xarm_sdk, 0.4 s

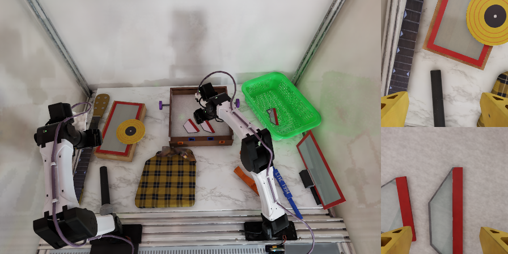R 504 -68 90, 36 16 -92, 41 -91 0, 61. L 296 389 251, 40 8 -91, 18 -98 -1, 60. Camera -104 1 986, 52 0 -85, -2 -100 -1
right.set_servo_cartesian([504.2, -68.4, 90.1, 179.9, -23.0, 24.5])
right.set_gripper_position(554)
left.set_servo_cartesian([295.5, 389.2, 250.9, -179.6, -24.2, 10.1])
left.set_gripper_position(547)

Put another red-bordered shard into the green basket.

right.set_servo_cartesian([504.0, -69.5, 87.3, 179.8, -22.8, 24.5])
right.set_gripper_position(557)
left.set_servo_cartesian([295.3, 389.0, 250.8, -179.7, -24.2, 10.1])
left.set_gripper_position(551)
